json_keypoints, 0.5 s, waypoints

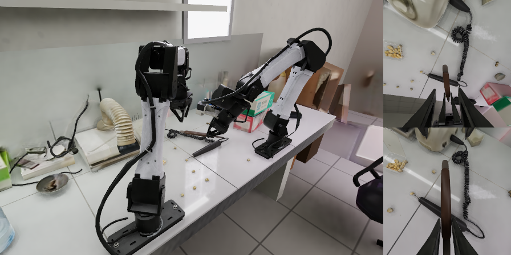R 165 -76 85, 53 25 -81, 50 -86 7, 18. L 262 -16 141, -2 -13 -99, 46 -88 11, 38. Camera -350 476 519, 66 -58 -48, -65 -76 2
{"right": {"points": [102.1, -105.7, 182.7, 155.9, -60.0, 83.9, 174.8, -92.4, 86.3]}, "left": {"points": [264.7, -0.3, 260.4, 274.9, -41.6, 144.5, 248.6, 9.1, 138.4]}}

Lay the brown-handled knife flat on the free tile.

{"right": {"points": [105.6, -98.8, 195.1, 167.6, -57.2, 100.4, 178.5, -77.3, 101.6]}, "left": {"points": [264.2, -2.0, 257.5, 272.0, -44.9, 142.0, 244.9, 5.9, 135.9]}}
